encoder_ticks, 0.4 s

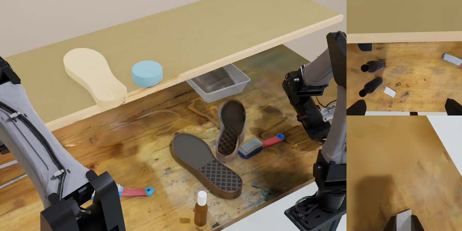R joints -25 96 43 -37 36 92, 179 -492 17, -25 -52 -82, -90 43 0, 18. L joints 13 77 98 -85 6 12, 272 360 310, 44 1 -90, 1 -100 -1, 92. Camera -364 356 854, 66 -39 -64, -51 -86 0
1769,3140,2537,1626,2455,3089,18,2199,2920,3162,1084,2117,2182,92

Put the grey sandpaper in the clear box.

1842,3018,2565,1576,2484,2929,13,2199,2920,3162,1084,2117,2182,92
